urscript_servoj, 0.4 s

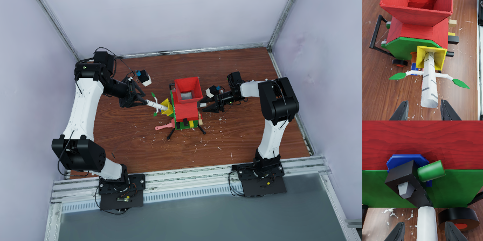R joints 9 111 58 -22 -70 -72, 316 -94 77, -6 94 -33, 100 6 -2, 42. L joints -7 86 91 -84 39 69, 261 167 264, 8 -65 -75, -99 -16 3, 34. Camera -199 45 936, 46 -2 -89, -9 -100 -2
servoj([0.1576, 1.9306, 1.0167, -0.3780, -1.2246, -1.2548]) # right
rq_move(134) # right
servoj([-0.1233, 1.4942, 1.5876, -1.4637, 0.6872, 1.2014]) # left
rq_move(157) # left

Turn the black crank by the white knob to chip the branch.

servoj([0.1618, 1.9053, 1.0040, -0.3431, -1.2073, -1.2230]) # right
rq_move(133) # right
servoj([0.0028, 1.3879, 1.4863, -1.4990, 0.7626, 0.9576]) # left
rq_move(156) # left
